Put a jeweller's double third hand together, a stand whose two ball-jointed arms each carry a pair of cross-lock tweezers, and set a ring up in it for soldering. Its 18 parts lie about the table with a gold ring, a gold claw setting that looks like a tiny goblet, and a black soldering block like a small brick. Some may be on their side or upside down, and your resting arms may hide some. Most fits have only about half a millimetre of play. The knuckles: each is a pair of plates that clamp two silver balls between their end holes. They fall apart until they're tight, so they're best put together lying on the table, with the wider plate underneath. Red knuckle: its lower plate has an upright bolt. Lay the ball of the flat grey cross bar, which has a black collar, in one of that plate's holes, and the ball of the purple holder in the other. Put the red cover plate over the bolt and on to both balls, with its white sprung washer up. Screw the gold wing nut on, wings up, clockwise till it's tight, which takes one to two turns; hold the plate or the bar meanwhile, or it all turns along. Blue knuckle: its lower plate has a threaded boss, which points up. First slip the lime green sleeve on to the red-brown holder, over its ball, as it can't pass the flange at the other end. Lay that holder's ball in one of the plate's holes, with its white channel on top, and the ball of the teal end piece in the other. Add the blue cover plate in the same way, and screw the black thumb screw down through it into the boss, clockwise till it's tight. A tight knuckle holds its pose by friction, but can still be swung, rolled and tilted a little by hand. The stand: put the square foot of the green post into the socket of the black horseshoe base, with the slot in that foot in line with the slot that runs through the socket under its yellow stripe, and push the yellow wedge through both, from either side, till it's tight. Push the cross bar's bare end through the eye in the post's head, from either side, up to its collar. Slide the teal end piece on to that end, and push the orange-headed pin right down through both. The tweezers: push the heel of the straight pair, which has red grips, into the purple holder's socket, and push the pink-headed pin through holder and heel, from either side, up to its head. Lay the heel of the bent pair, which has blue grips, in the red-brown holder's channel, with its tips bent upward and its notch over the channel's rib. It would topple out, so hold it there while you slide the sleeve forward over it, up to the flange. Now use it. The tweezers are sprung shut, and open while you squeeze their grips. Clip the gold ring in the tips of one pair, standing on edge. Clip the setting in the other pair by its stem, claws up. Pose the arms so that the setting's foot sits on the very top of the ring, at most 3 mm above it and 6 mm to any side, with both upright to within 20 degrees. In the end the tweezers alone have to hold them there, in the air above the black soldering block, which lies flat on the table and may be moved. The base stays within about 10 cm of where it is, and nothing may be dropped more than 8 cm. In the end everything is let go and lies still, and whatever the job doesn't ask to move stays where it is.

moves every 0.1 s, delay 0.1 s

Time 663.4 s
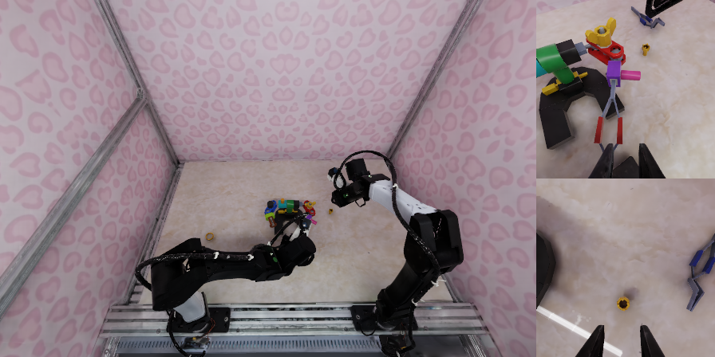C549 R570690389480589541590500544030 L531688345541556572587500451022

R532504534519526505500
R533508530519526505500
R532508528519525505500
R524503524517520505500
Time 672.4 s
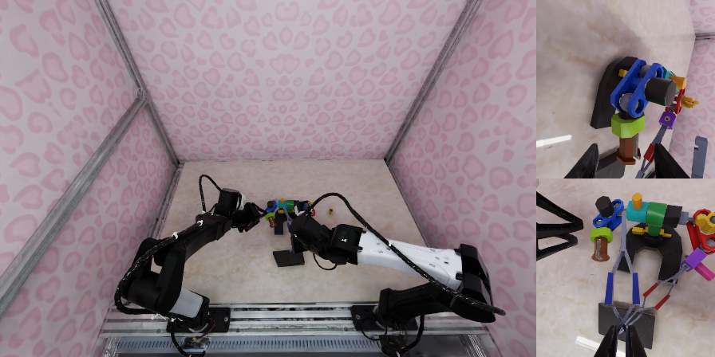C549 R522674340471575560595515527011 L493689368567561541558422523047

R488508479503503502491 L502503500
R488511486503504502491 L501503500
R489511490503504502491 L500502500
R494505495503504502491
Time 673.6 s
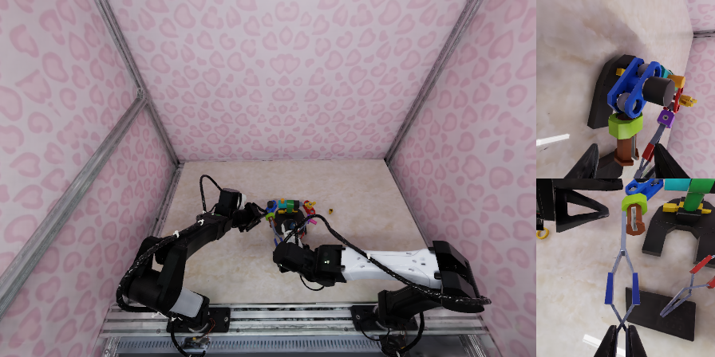C549 R511683331467573560594519530011 L494689368569561540557421523047

R502503503502503500491
R504500503502503500491
R504499503502503500491
R505499502502503500491
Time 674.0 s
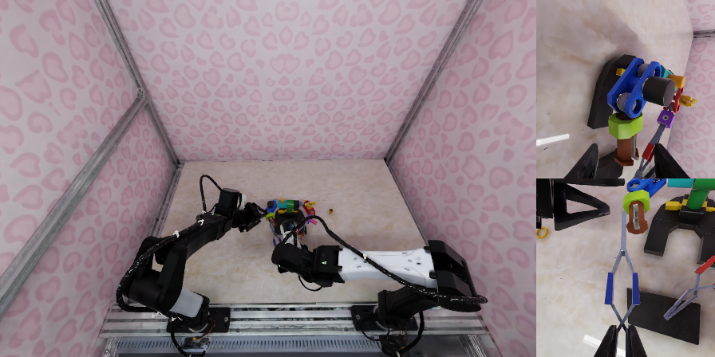C549 R511684331467573560594519530011 L494689368569561540557421523047

R505499502502503500491
R505499502502503499491
R504498501
R503498501
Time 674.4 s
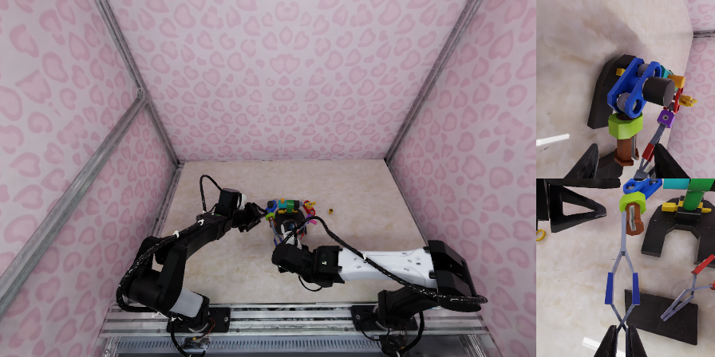C549 R511684332468572561594518528011 L494689368569561540557421523047

R502499500
hold
hold
hold
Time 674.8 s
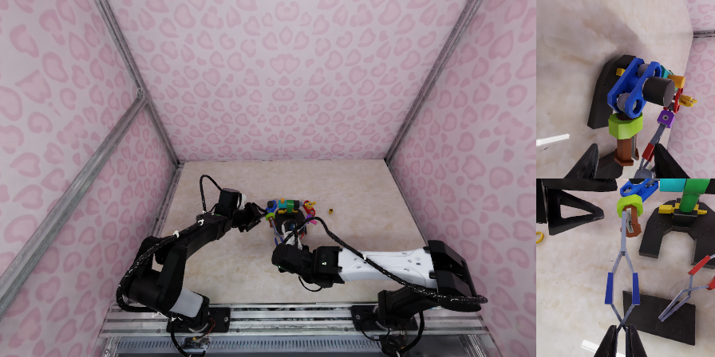C549 R512684332469572562595518527011 L494689368569561540557421523047

hold
hold
hold
hold
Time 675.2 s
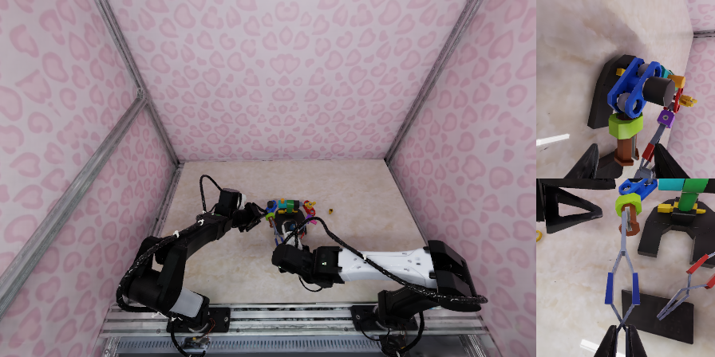C549 R512684332469572562595517527011 L494689368569561540557421523047

L507506502500498499500
L512510504501497497500
L516512505502496496500
L517510505502497496500
L515504508503498497500
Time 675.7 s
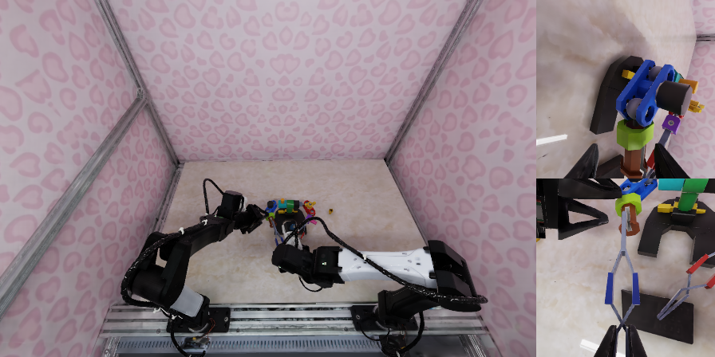C549 R512684332469572562595517527011 L496693369568561541555421526047

L513500510504498497500
L512500508504499497500
L512499507504499498500
L512500506503499498500
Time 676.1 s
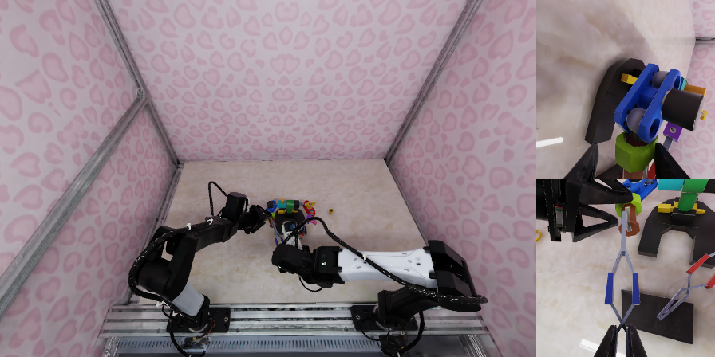C549 R512684332469572562595517527011 L498695370568559543554420526047

L510500504503499498500
L508499504
L507499504
L507499502
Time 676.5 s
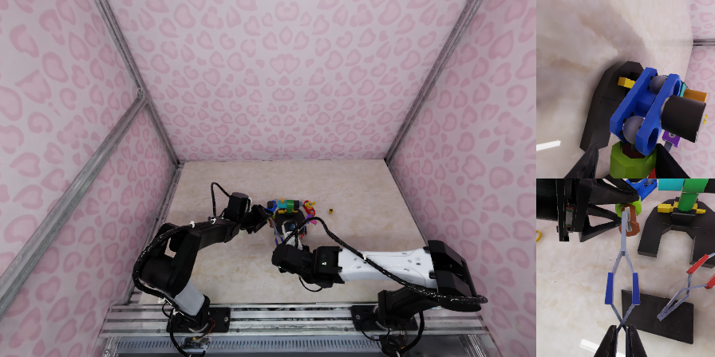C549 R512684332469572562595517527011 L500696372568558544553419526047

L507499501
L506497500
L506497500
L505497500
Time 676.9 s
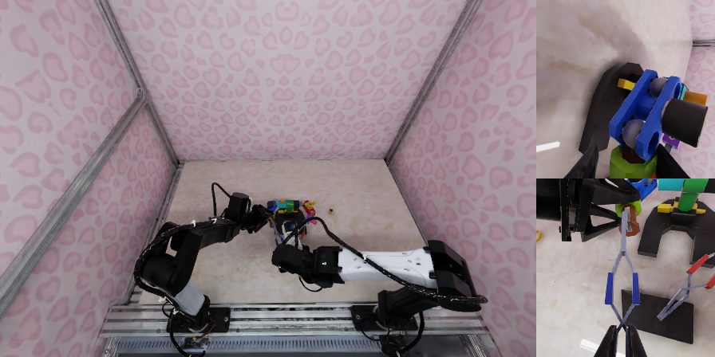C549 R512684332469572562595517527011 L500696372568558545553419526047

L505497500
L504498500
L503499500
hold
